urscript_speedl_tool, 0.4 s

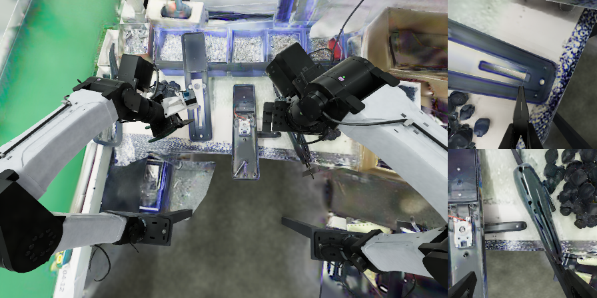R 140 487 186, 2 98 19, 100 -1 -8, 94. L -159 561 222, 39 92 10, 33 -3 -94, 16. Camera 639, -4 97 24, 100 4 0

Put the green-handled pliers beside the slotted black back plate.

speedl(in_tool([0.000, 0.000, 0.000, 0.00, 0.00, 0.00]), a=5) # right
rq_move(1) # right
speedl(in_tool([0.116, 0.003, 0.020, 0.47, -0.03, -1.03]), a=5) # left
rq_move(255) # left
